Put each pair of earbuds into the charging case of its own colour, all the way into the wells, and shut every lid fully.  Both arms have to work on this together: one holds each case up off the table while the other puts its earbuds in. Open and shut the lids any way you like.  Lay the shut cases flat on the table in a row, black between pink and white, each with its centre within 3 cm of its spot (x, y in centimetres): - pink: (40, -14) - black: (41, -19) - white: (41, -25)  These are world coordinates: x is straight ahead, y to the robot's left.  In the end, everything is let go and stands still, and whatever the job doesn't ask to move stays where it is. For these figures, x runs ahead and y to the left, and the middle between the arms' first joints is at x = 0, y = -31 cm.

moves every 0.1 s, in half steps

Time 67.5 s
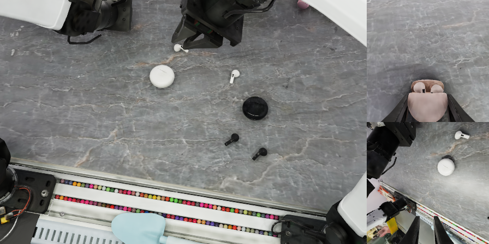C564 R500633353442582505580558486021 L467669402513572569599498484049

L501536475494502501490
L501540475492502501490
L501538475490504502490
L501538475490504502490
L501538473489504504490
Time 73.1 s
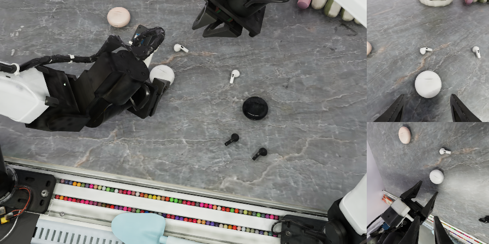C564 R509633359443581511578558477021 L488663355542561567584501446060

L504496501
hold
L502504498
L500506498
L500506498
L497506496
L497506496
L498506498
L498506498
L498506498
L498506498
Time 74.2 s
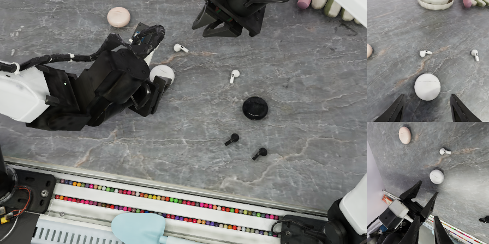C564 R509633359443581511578558477021 L489662356543560568585500447060

L500506498
L500504498
L500504498
hold
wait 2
L506512509
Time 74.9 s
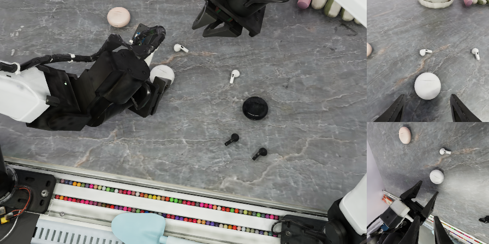C564 R509633359443581511578558477021 L488663356543560568584500446060

L514524520
L517534527
L524528530
L527516525504504491500
L528508521506504489500
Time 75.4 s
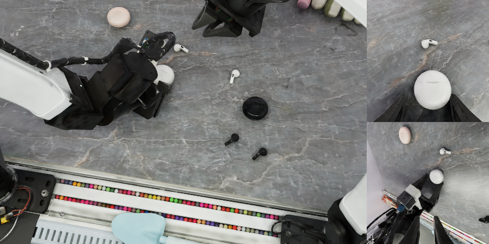C564 R509633359443581511578558477021 L489672359539564566585502447060

L523500516506504489500
L516502509505502493500
L509502504503502495500
L504502501
hold
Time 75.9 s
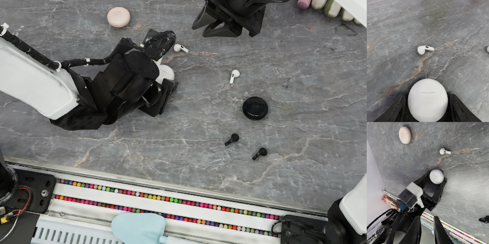C564 R509633359443581511578558477021 L492673361542561567585500447060

hold
hold
L500502500502502500460
L498502500502502500460
L498502498500500502460
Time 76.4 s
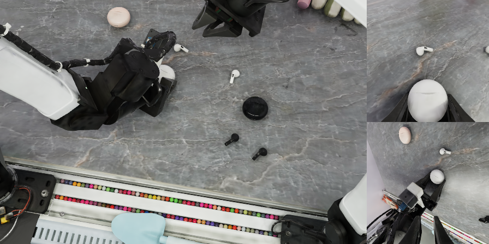C564 R509633359443581511578558477021 L492673361543561567584499446049

L496502499500500502460
L496502499500500502460
L498482498
L497460496
R501494486485502497491 L508432486523504502490
R500488469471504495491 L525406481547508501490
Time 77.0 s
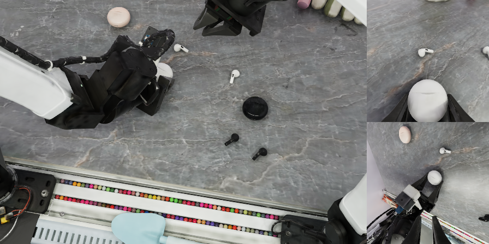C564 R509631359443581510578558476015 L492668359544559568583503444049

R497510450448508492483 L538408473567512502490
R495550430424512488487 L537416471580510503490
R489586421418512487500 L536418475584506501490
R481592420424512488500 L540414476582504495490
R476576437448508492500 L539408480565500488490
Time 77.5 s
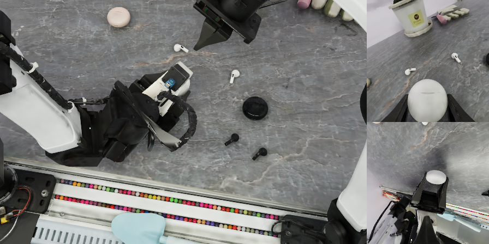C564 R507636351446583487578544456000 L500661350552531580572535440049

R475566452464506494500 L535406483550496483490
R484552468477504494500 L521418494531494482490
R490540481483504497500 L512440500519492484490
R493532487487504496500 L507460505510494488490
R497532486487502496500 L507474503504496491490
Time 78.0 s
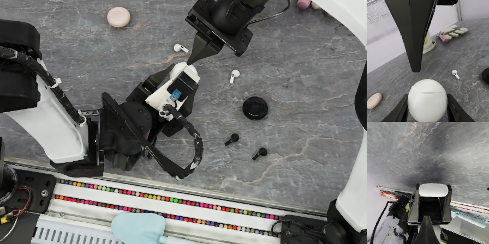C564 R505640348446583482578540452000 L503653349552515584574542447049

R497530486487502496500 L508480500502498491490
R497528484487502496500 L508482499502498491490
R497524486487500496500 L508484499500498492490
R498518490491500498500 L506490499
R501508496 L504496499
